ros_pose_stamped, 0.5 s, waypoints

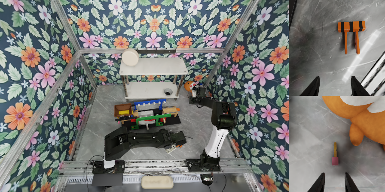R 513 -363 47, 61 -3 -79, -3 -100 1, 33. L 121 -81 88, 25 -21 -94, -87 -49 -12, 51. Camera -125 84 908, 63 -1 -78, -2 -100 0
right_pose: {position: {x: 0.5134, y: -0.3632, z: 0.0466}, orientation: {x: 0.946, y: -0.013, z: 0.324, w: 0.012}}
right_gripper: {position: 0.0325}
left_pose: {position: {x: 0.1212, y: -0.0813, z: 0.0876}, orientation: {x: 0.846, y: -0.506, z: 0.165, w: 0.027}}
left_gripper: {position: 0.0512}

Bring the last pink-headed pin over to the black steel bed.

right_gripper: {position: 0.0334}
left_pose: {position: {x: 0.1107, y: -0.1114, z: 0.0684}, orientation: {x: 0.856, y: -0.486, z: 0.160, w: 0.077}}
left_gripper: {position: 0.0522}
